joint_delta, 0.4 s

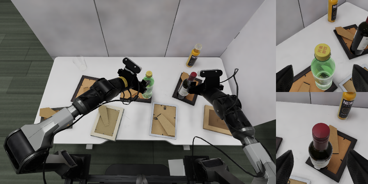R joints 11 69 -51 -10 30 11, 345 -263 265, 76 9 -64, 12 -99 0, 69. L joints -44 88 -74 5 25 -3, 351 -5 289, 59 -53 -61, -66 -75 1, 76. Camera 3 -5 848, 44 2 -90, 3 -100 -1

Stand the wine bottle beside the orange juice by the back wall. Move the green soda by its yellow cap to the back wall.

R495558508485434518501 L501560473506467491499
